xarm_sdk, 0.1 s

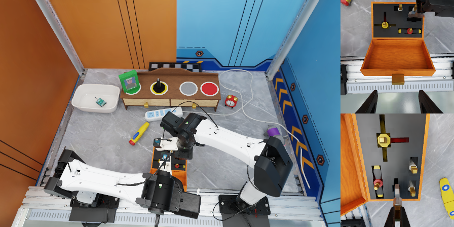R 169 -46 127, 2 9 -100, 100 -5 2, 8. L 17 10 203, 38 -1 -93, -4 -100 -1, 56. Camera -134 -26 905, 54 4 -84, 4 -100 -2
right.set_servo_cartesian([168.9, -46.2, 126.8, 179.0, -5.5, 87.2])
right.set_gripper_position(68)
left.set_servo_cartesian([17.0, 10.0, 202.6, -179.4, -22.1, -2.6])
left.set_gripper_position(505)

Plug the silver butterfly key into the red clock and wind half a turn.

right.set_servo_cartesian([175.7, -47.9, 153.1, 174.4, -18.9, 93.2])
right.set_gripper_position(0)
left.set_servo_cartesian([16.8, 10.0, 202.5, -179.5, -22.1, -2.5])
left.set_gripper_position(509)
